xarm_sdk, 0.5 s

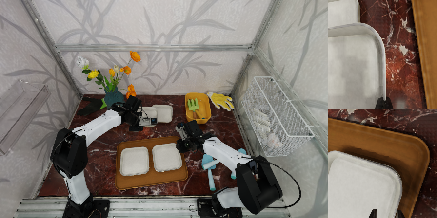R 280 -135 77, 33 39 -86, 40 -88 -25, 21. L 391 67 119, 33 -32 -89, -93 4 -36, 3. Camera -123 -43 864, 65 -1 -76, -1 -100 0
right.set_servo_cartesian([280.4, -134.8, 77.0, -163.7, -26.7, 17.0])
right.set_gripper_position(197)
left.set_servo_cartesian([391.0, 67.3, 118.5, -157.7, -16.5, -99.1])
left.set_gripper_position(26)

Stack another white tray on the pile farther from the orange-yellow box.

right.set_servo_cartesian([318.4, -119.2, 84.6, -173.7, -30.5, 33.6])
right.set_gripper_position(199)
left.set_servo_cartesian([317.6, 108.3, 138.6, -162.7, -13.6, -95.6])
left.set_gripper_position(0)
